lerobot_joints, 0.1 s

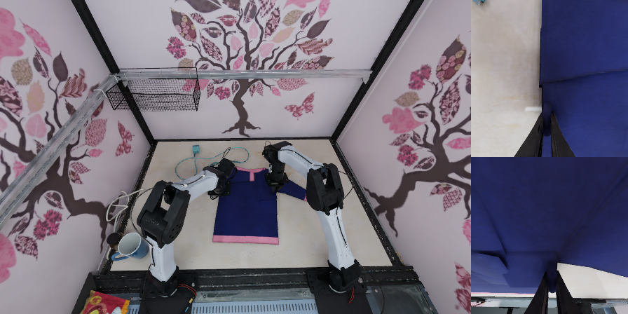R joints 22 138 116 -83 -6 20, 368 -137 27, -27 0 -96, 1 -100 0, 11. L joints -28 112 74 -38 -7 -27, 369 128 24, 28 1 -96, -2 -100 -1, 12. Camera -55 59 799, 64 -1 -77, -2 -100 -1
{"right_j1.pos": 21.7, "right_j2.pos": 137.6, "right_j3.pos": 116.0, "right_j4.pos": -83.2, "right_j5.pos": -5.9, "right_j6.pos": 20.4, "right_grip.pos": 12, "left_j1.pos": -28.3, "left_j2.pos": 111.8, "left_j3.pos": 73.9, "left_j4.pos": -37.8, "left_j5.pos": -7.5, "left_j6.pos": -26.7, "left_grip.pos": 12}

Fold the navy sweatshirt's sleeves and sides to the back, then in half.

{"right_j1.pos": 21.7, "right_j2.pos": 138.1, "right_j3.pos": 115.6, "right_j4.pos": -82.9, "right_j5.pos": -5.9, "right_j6.pos": 20.4, "right_grip.pos": 7, "left_j1.pos": -27.9, "left_j2.pos": 111.1, "left_j3.pos": 72.3, "left_j4.pos": -37.0, "left_j5.pos": -7.4, "left_j6.pos": -26.8, "left_grip.pos": 7}
